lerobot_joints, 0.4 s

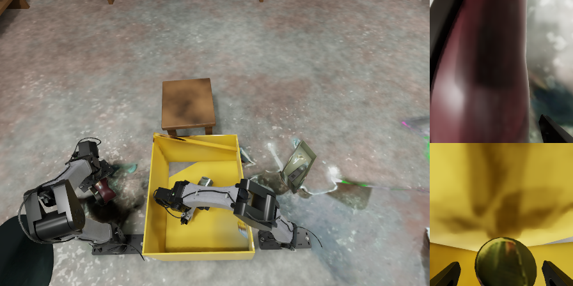R joints 73 119 89 -66 32 -77, 186 4 66, 46 -26 -85, 47 88 -1, 88. L joints 17 90 47 -32 -21 -27, 266 470 48, 12 41 -90, 74 -64 -20, 92. Camera -84 -45 945, 50 -1 -87, -3 -100 0
{"right_j1.pos": 73.5, "right_j2.pos": 119.5, "right_j3.pos": 88.6, "right_j4.pos": -66.0, "right_j5.pos": 31.8, "right_j6.pos": -76.8, "right_grip.pos": 96, "left_j1.pos": 17.1, "left_j2.pos": 89.7, "left_j3.pos": 47.2, "left_j4.pos": -32.3, "left_j5.pos": -20.7, "left_j6.pos": -27.2, "left_grip.pos": 100}

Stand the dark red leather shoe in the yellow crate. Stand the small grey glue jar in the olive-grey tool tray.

{"right_j1.pos": 73.1, "right_j2.pos": 120.4, "right_j3.pos": 89.0, "right_j4.pos": -65.0, "right_j5.pos": 32.0, "right_j6.pos": -76.9, "right_grip.pos": 52, "left_j1.pos": 17.0, "left_j2.pos": 89.8, "left_j3.pos": 45.7, "left_j4.pos": -30.9, "left_j5.pos": -21.2, "left_j6.pos": -26.8, "left_grip.pos": 57}
